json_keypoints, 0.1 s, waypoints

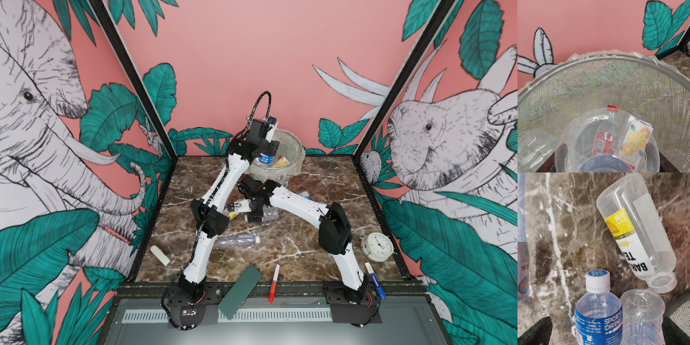R 308 97 105, 17 29 -94, 97 14 21, 87. L 530 3 319, 73 -40 -55, -49 -87 -2, 61. Camera -101 61 890, 63 -1 -78, -1 -100 0
{"right": {"points": [288.3, 62.9, 218.0, 256.3, 89.5, 93.4, 360.0, 104.7, 116.1]}, "left": {"points": [442.2, 50.9, 384.6, 510.4, -32.3, 317.9, 550.0, 37.9, 319.6]}}

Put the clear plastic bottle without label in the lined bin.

{"right": {"points": [289.5, 65.1, 208.6, 255.7, 88.6, 83.8, 359.8, 104.8, 104.8]}, "left": {"points": [442.5, 53.5, 398.6, 514.1, -31.6, 339.7, 551.9, 33.9, 339.7]}}
